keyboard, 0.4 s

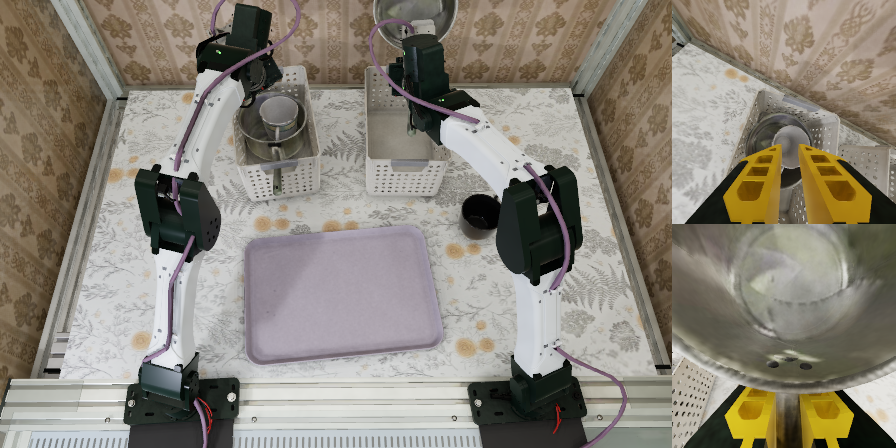R 143 721 757, -2 39 92, 100 -5 4, 11. L -167 746 743, -8 75 66, 87 -27 41, 16. Camera 956, 0 88 48, 100 0 0

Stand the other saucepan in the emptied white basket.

R> f26 s3 k2 x11 L> x1
